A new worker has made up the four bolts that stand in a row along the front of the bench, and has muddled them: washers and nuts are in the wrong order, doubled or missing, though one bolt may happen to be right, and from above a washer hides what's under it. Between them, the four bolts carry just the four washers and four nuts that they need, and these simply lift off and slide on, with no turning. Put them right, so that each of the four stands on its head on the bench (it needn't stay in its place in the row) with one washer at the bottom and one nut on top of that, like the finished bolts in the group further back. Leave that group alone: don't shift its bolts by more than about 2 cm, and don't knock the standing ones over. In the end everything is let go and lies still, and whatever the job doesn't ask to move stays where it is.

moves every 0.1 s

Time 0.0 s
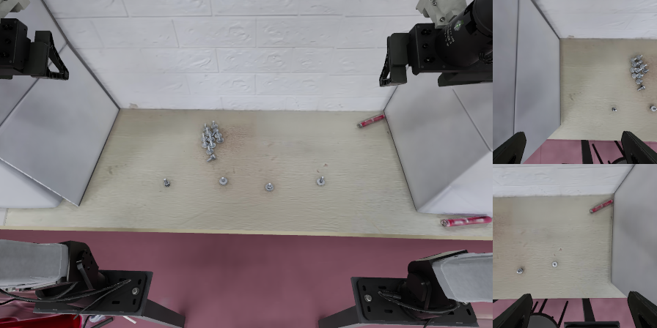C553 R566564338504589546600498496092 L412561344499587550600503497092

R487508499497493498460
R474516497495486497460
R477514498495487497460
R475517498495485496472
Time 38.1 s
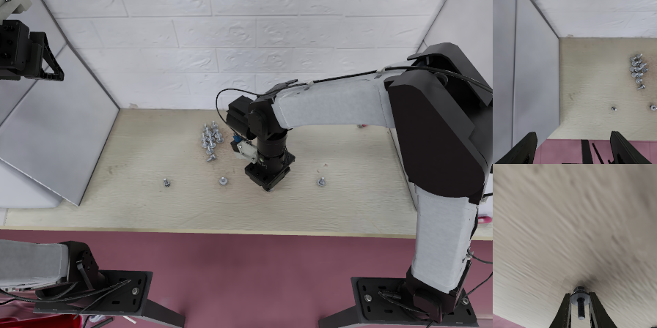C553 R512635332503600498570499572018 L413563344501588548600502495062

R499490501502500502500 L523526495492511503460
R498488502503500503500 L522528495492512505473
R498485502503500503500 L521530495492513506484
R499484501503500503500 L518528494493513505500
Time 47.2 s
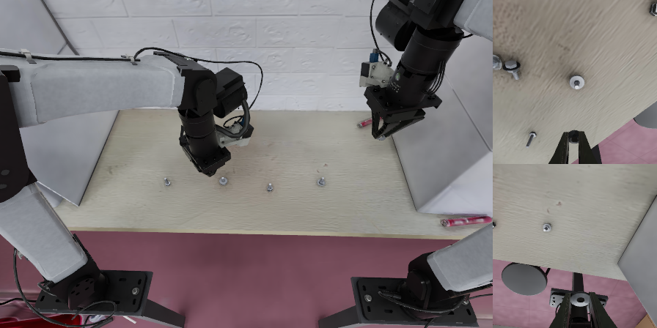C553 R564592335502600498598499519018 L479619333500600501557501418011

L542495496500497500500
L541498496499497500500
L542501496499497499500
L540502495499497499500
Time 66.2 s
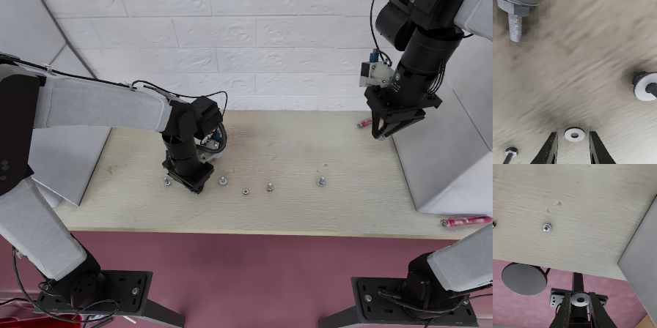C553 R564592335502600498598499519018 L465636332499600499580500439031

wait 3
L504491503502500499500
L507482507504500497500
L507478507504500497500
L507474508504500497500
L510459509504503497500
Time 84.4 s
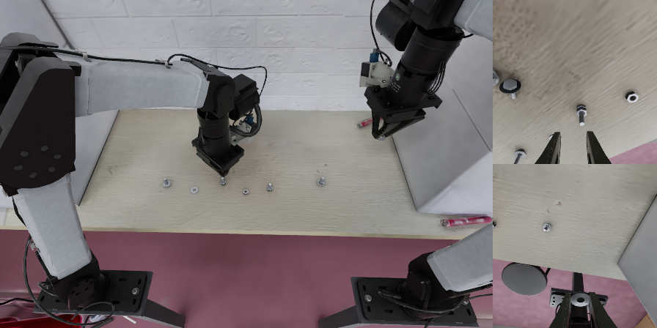C553 R564592335502600498598499519018 L482626338497600501571502430026

L504506495
L504504495
L504502496
L504502496
L504502496
L504502496
L504502496
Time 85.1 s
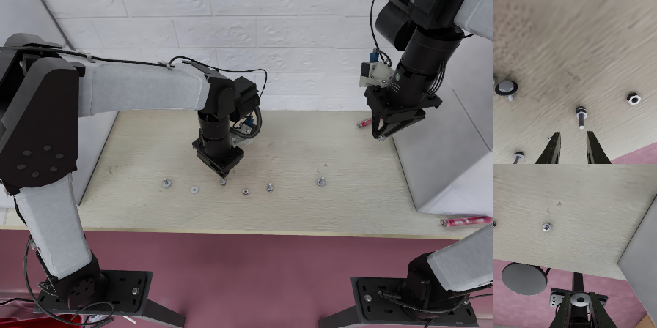C553 R564592335502600498598499519018 L482627338497600500571502430026

L504501496
L503501497
L502500498
hold
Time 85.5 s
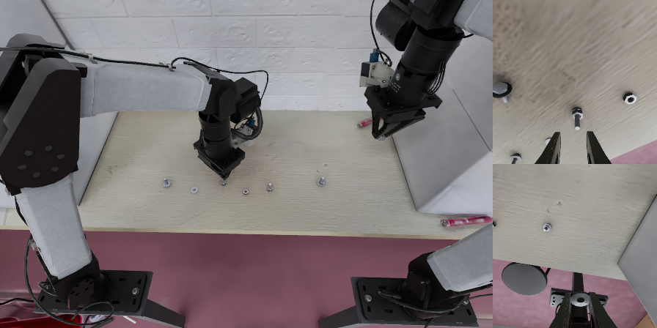C553 R564592335502600498598499519018 L483628337498600499571501429026

hold
L501506499500496499500
L501510499500493499500
L500512498500491500500
L500511498499490501500
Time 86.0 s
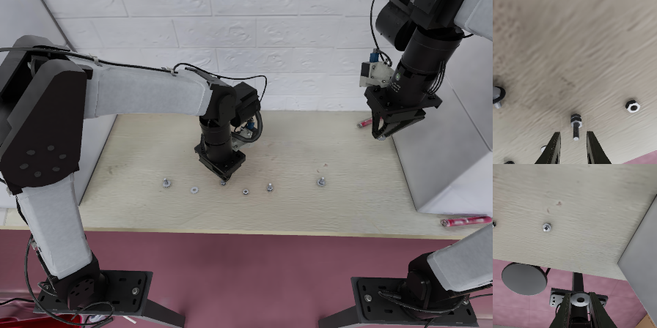C553 R564592335502600498598499519018 L483631337499600499573500432026

L500509498499490501500
L500509499500490500500
L500508499500490500500
L500508499500491500500
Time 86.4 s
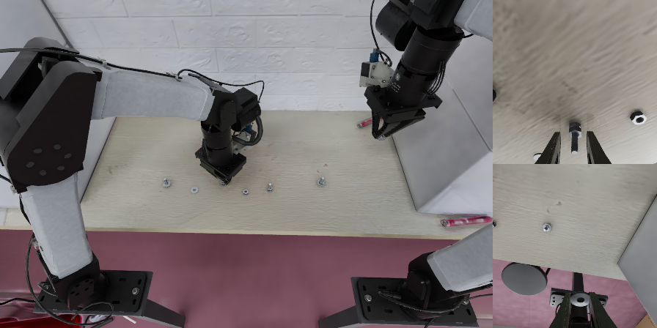C553 R564592335502600498598499519018 L483634337499600499578501437026

L500506499500493501500
L500503499499494501500
L499501499500496500500
L500500500500496500500
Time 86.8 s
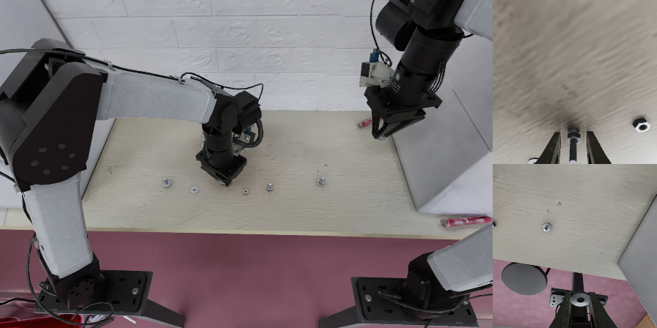C553 R564592335502600498598499519018 L483635337498600499579501439026

L500499500500497500500
L500498500
hold
L500498501
L500498500
hold
L500498501
L500498501
hold
L500498500
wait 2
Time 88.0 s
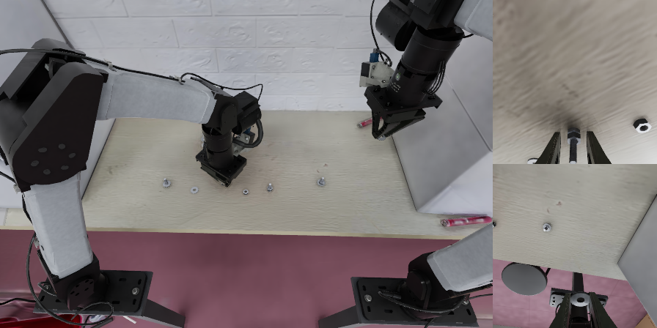C553 R564592335502600498598499519018 L483635337498600499580501440026

hold
hold
L500498500
hold
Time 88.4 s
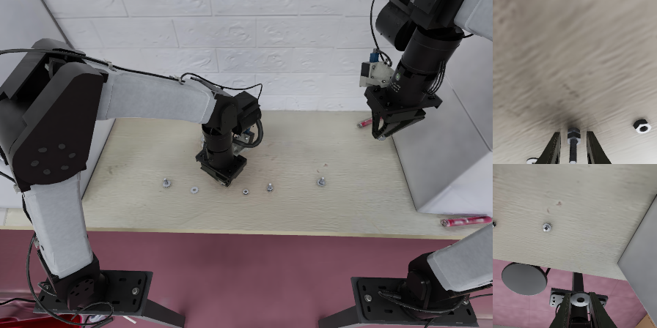C553 R564592335502600498598499519018 L483635337498600499581501441026

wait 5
L501498501
L504489505502500498500
L508479508504500496500
L508476509504500496500
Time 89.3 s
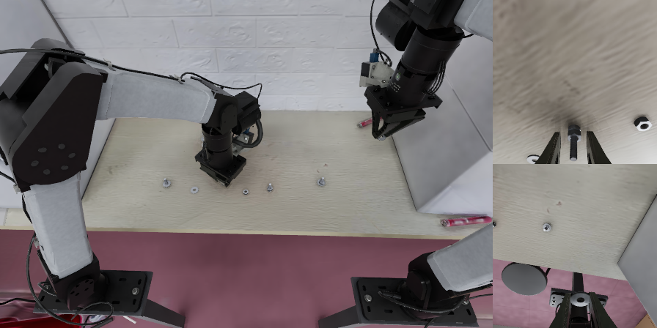C553 R564592335502600498598499519018 L483634336498600498581501442026

L509473510505500495500
L507482507504500497500
L504491505502500498500
L502496503
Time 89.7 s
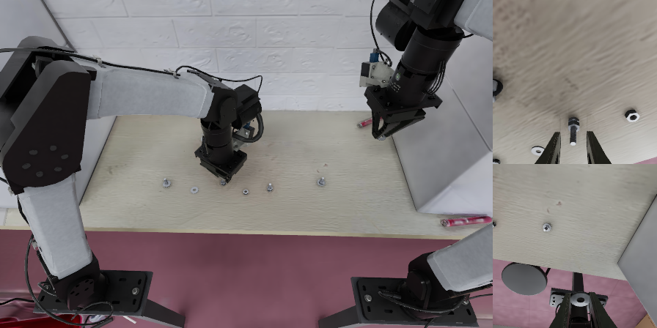C553 R564592335502600498598499519018 L484631337499600500581501442026

L501499502501500500500
L500502500
L499503499499500501500
L499504499
L499505499
L499505500
L499505499
L499505499
L499505499
L499505499
L499505499
L499505499
L499504499
L499502500
hold
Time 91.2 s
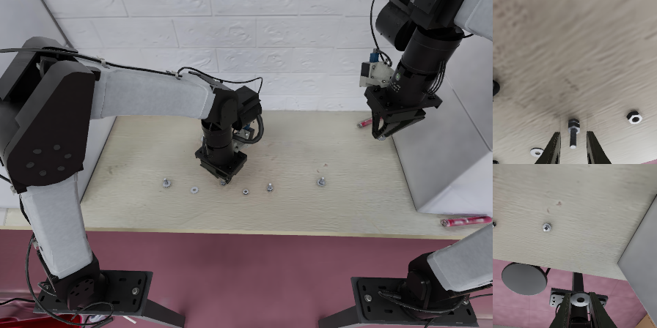C553 R564592335502600498598499519018 L483632337498600499581501442026

hold
L499504500
L499507500
L499510499
L499508500
L500504500
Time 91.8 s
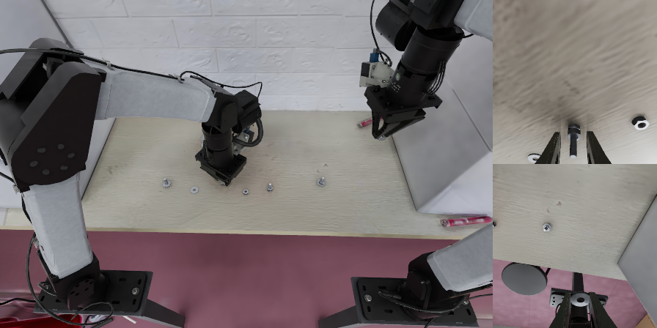C553 R564592335502600498598499519018 L483634336498600498581501442026

hold
hold
hold
hold
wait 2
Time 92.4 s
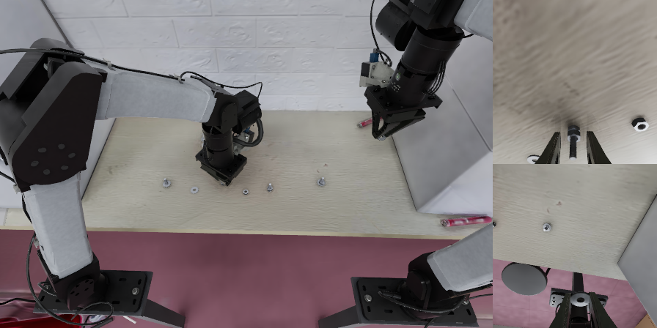C553 R564592335502600498598499519018 L483635337498600499581501442026

hold
L499501500500500500482
L499501500500500500482
L499500500500500500492
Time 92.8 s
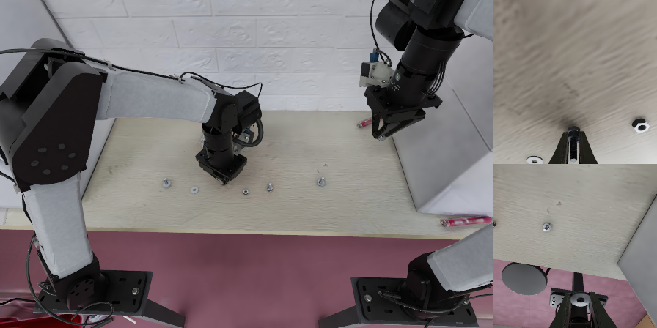C553 R564592335502600498598499519018 L483635337498600499581501442011

hold
hold
hold
L499500500500500500506
hold
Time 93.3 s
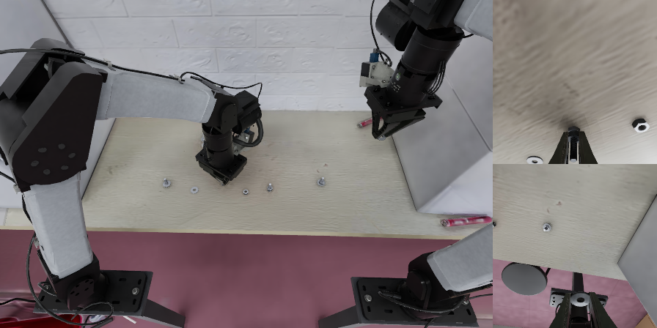C553 R564592335502600498598499519018 L483635337498600499581501442011

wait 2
L500495500501500499500
L500490501502500498500
L500486501503500498500
L501482501503500497500
L502474502505500496500
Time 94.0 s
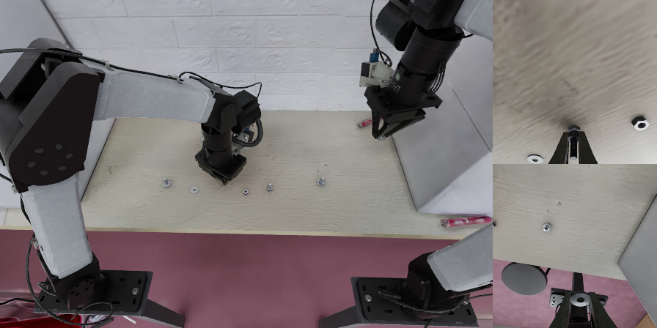C553 R564592335502600498598499519018 L483634336499600499581501442011

L502466502506500494500
L495449505506497495500
L487436507505494497500
L480442511506492497500
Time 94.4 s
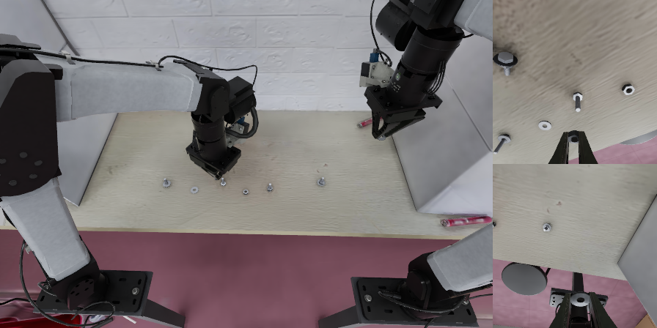C553 R564592335502600498598499519018 L480623335499600500582501443011

L474452516508490496500
L465464512506490498500
L460475508504491500500
L455484504503492501500
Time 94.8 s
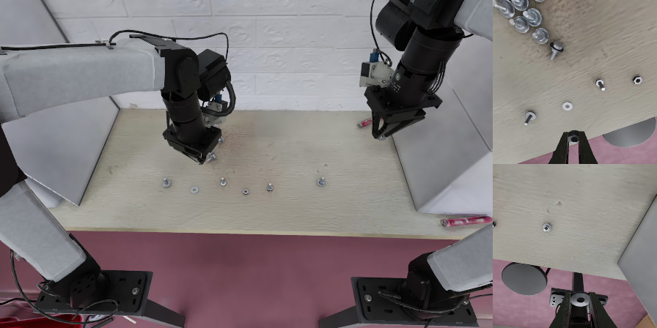C553 R564592335502600498598499519018 L470614338502600503588500453011

L451489502502494503500
L466490502502497502500
L466494502503498503500
L462499501503497503500
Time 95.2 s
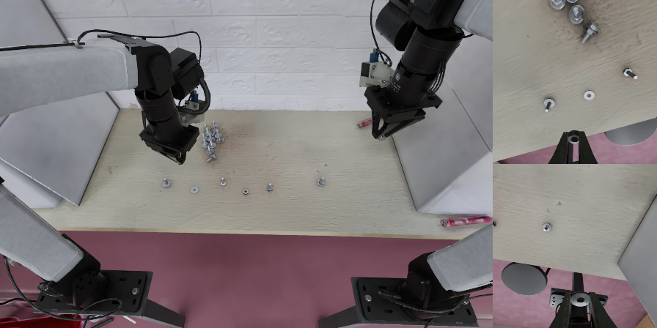C553 R564592335502600498598499519018 L458614337500600501591501459011

L456501501503496503500
L467498504504497502500
L481501505504500502500
L491506506504502502500
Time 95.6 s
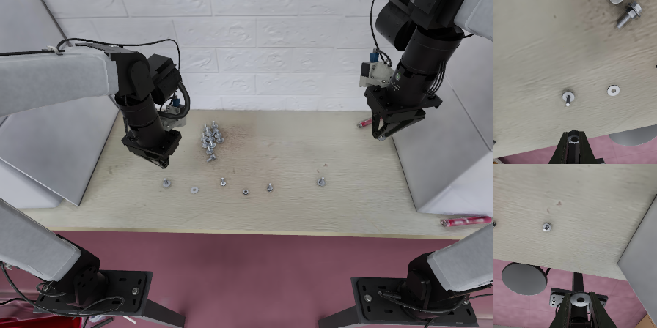C553 R564592335502600498598499519018 L450617337498600501593502462011

L494510505503501502500
L494511504502501502500
L494509503
L493508502
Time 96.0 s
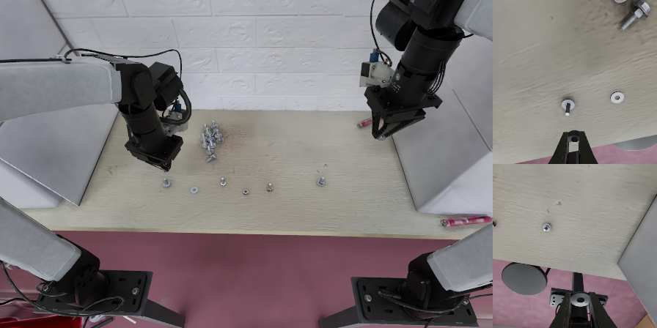C553 R564592335502600498598499519018 L450621337499600502592502462011

L493508503
L494507503
L494507503
L494507503
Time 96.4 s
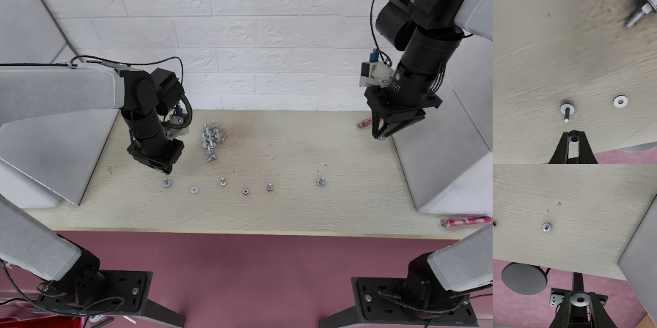C553 R564592335502600498598499519018 L450624337499600502592502462011

L494506503
L494503503
L494500504
L494499504
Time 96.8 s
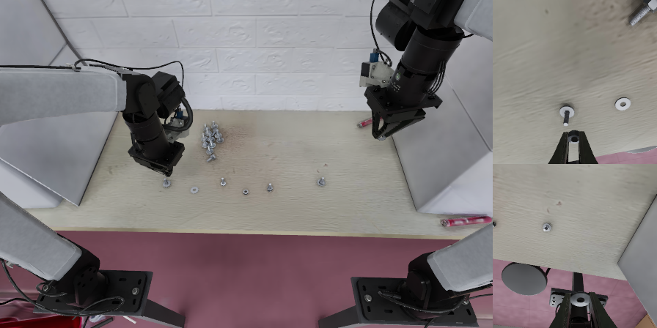C553 R564592335502600498598499519018 L450625337498600502592502462011

L494499504
L494499504
L494499504
L494499504
L495499504
L497499503
L499499502
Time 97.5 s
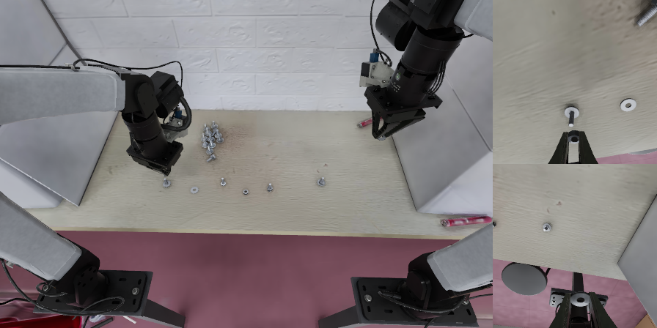C553 R564592335502600498598499519018 L449625338497600503592504461011

hold
hold
hold
hold
hold
hold
L500498501
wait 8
L499501500
L498504500499499500500
L498507498498499501500
L498510497497499501500
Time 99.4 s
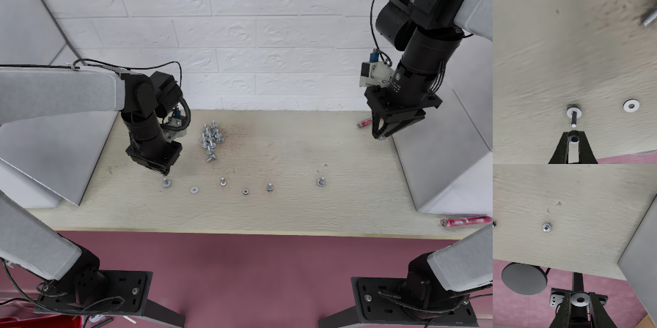C553 R564592335502600498598499519018 L448626338496600502592504462011

L497512496496499501500
L497510496497499501500
L498507496
L499506496
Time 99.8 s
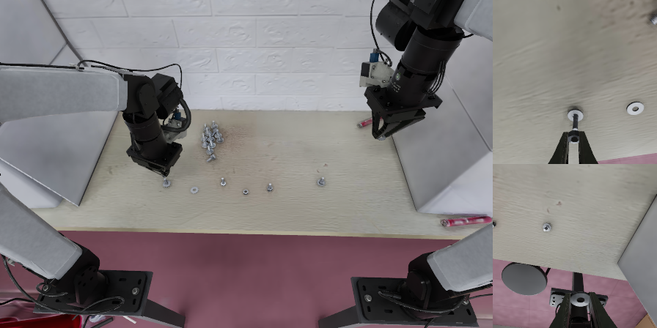C553 R564592335502600498598499519018 L447627338496600501593504462011

L499506496
L499506496
L499506496
L499506496
L499505495
L499504496
L500502498
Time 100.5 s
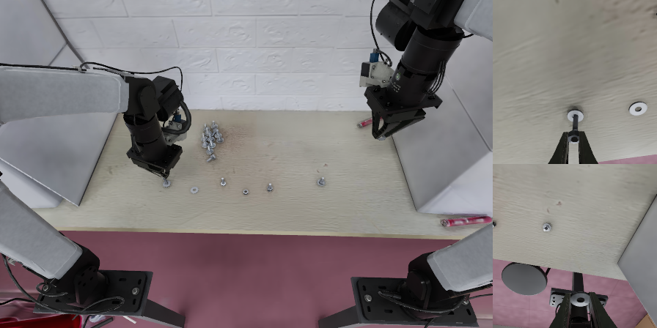C553 R564592335502600498598499519018 L447628337495600500593504462011

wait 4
L500504498498500501500
L500506497
L500506497497500501500
L500503498
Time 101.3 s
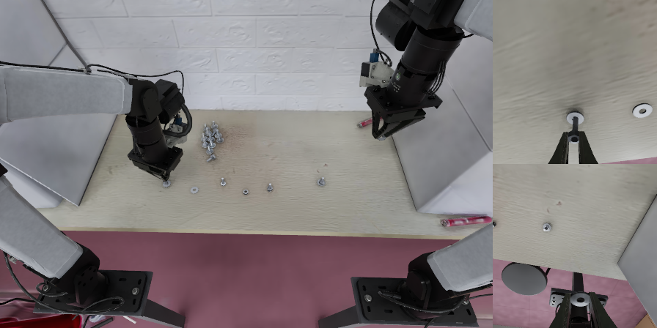C553 R564592335502600498598499519018 L447630337494600497592505462011

hold
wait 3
L501501499
L500504499498500501500
L501507499499500500500
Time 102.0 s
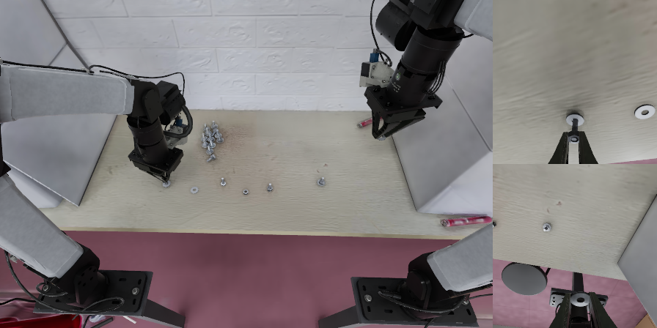C553 R564592335502600498598499519018 L447631336493600496592505462011

L501509500
L501506501502500499500
L500504499
L500502498
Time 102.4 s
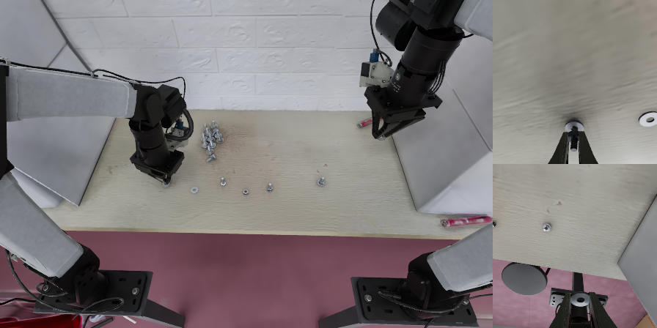C553 R564592335502600498598499519018 L447633336494600497592505462011

hold
hold
hold
L501500500501500500515
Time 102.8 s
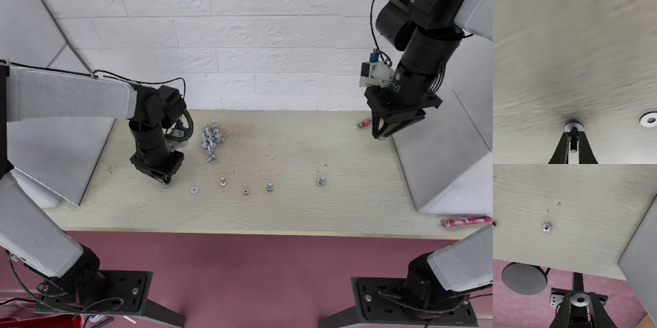C553 R564592335502600498598499519018 L447633336494600497592505462014

L501499500500500500515
L501499500500500500508
hold
L501498501
hold
L503489505503500499500
L505479510505500498500
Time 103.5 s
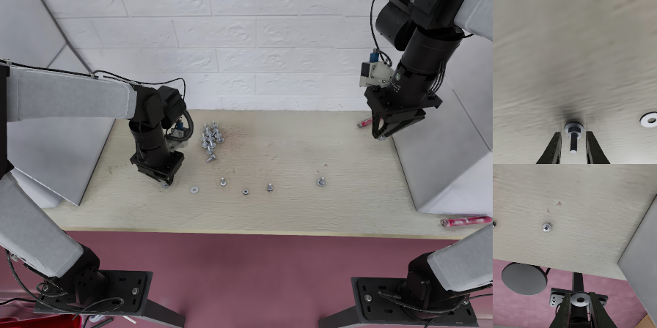C553 R564592335502600498598499519018 L447633336494600496592505462025

L505473510505500498500
L506467512506500497500
L512461508505506497507
L517457504504511496507
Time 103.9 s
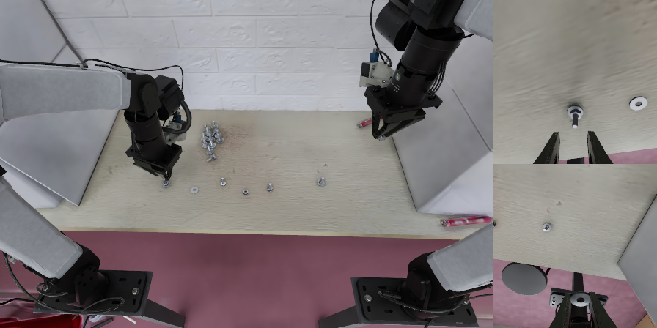C553 R564592335502600498598499519018 L447626336494600496592505461030

L530463500504515495500
L541472497504518495500
L534481497503513496500
L534491495501512495500
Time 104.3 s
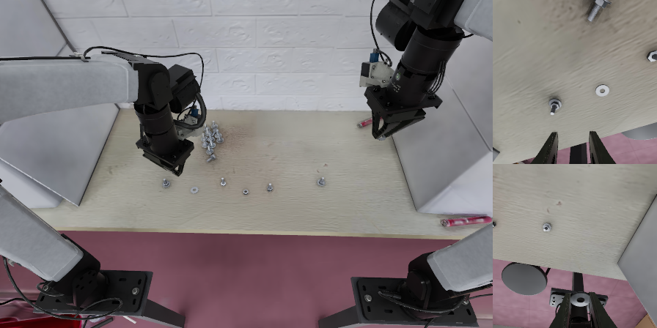C553 R564592335502600498598499519018 L456620335495600499585504448031

L534498494500512496500
L533501493499511496500
L523506498500507496500
L515509503501503496500
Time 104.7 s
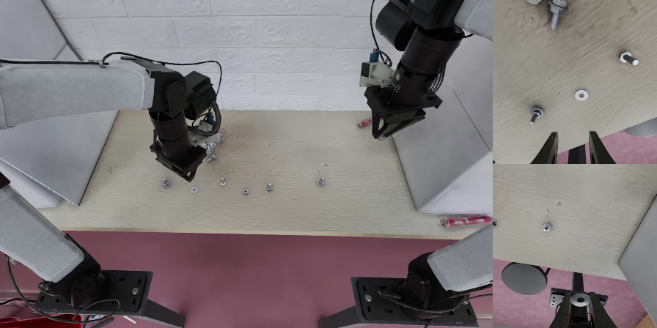C553 R564592335502600498598499519018 L463621333497600500580502441031

L509513501500502497500
L505516496498502499500
L504515494497502500500
L504512495498502499500
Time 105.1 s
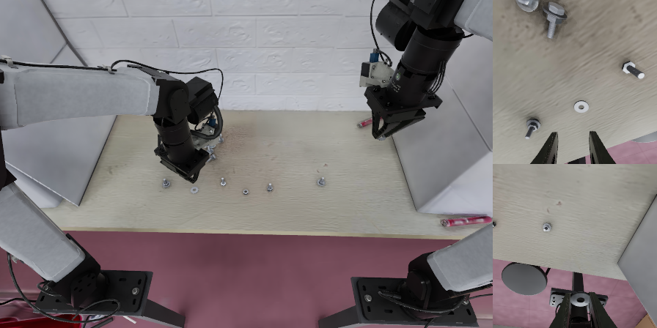C553 R564592335502600498598499519018 L464626334498600500580502441031

L505511496498502499500
L504511495498502499500
L504511495498502499500
L504511495498502499500
